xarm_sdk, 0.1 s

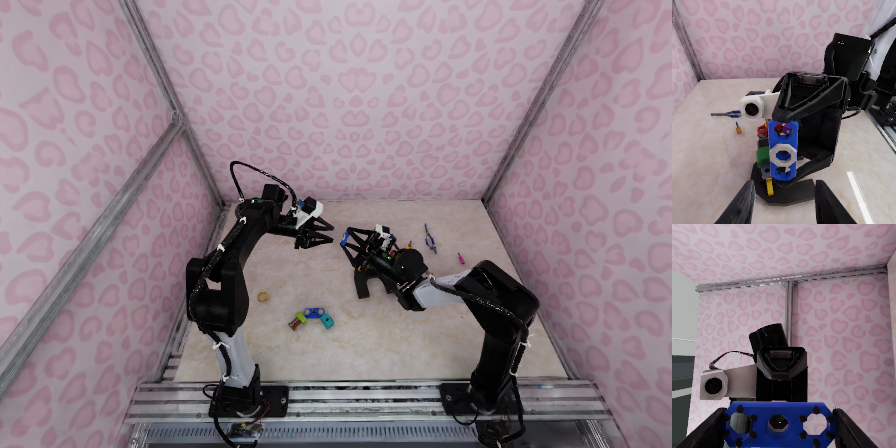R 359 36 243, 54 81 24, 2 27 -96, 67. L 363 90 259, -5 -97 -26, -100 5 0, 41. Camera -133 67 872, 66 0 -75, -1 -100 -1
right.set_servo_cartesian([358.6, 35.8, 243.3, -76.0, 7.2, -32.0])
right.set_gripper_position(615)
left.set_servo_cartesian([362.7, 90.4, 259.4, -179.1, -75.1, -93.8])
left.set_gripper_position(377)

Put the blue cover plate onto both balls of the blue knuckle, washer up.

right.set_gripper_position(233)
left.set_servo_cartesian([363.7, 76.2, 255.3, -178.2, -75.1, -95.2])
left.set_gripper_position(381)
